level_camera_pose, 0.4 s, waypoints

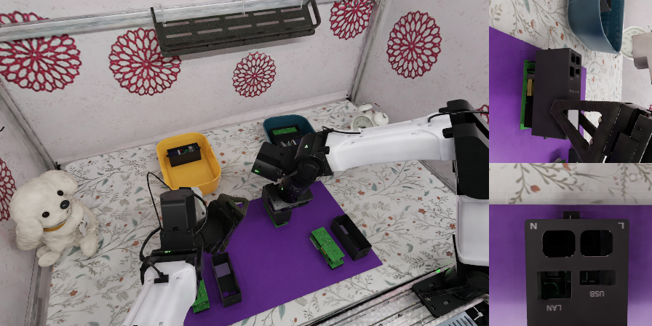R 91 589 455, -13 94 32, 94 1 34, 41. L -17 519 375, 55 43 72, 44 -88 20, 68. Camera 651, 0 69 72, 100 0 0
R523647364487594532594501534041 L496630344555543572544412520068

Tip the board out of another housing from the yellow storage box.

R518630363459586531588529537000
